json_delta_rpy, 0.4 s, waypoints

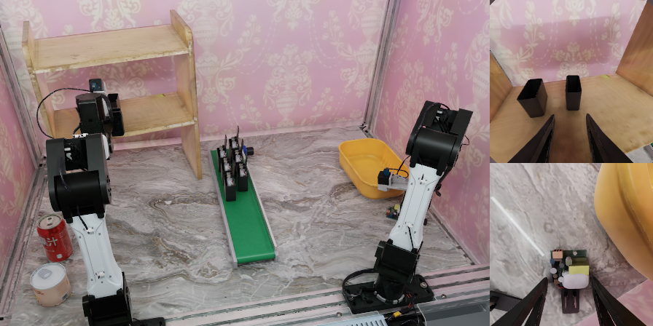R 242 -475 18, 17 19 -97, 80 -60 2, 64. L 519 308 260, 98 -7 -20, -7 -100 0, 45. Camera -587 152 852, 80 -16 -58, -20 -98 0

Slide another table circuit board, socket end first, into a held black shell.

{"right": {"position": {"x": -0.1, "y": 0.1, "z": -0.4}, "rotation": {"roll": 0.1, "pitch": 0.1, "yaw": 0.0}, "grip": 0.52}, "left": {"position": {"x": 19.2, "y": -5.7, "z": 1.3}, "rotation": {"roll": 0.0, "pitch": -0.2, "yaw": -0.5}, "grip": 0.59}}
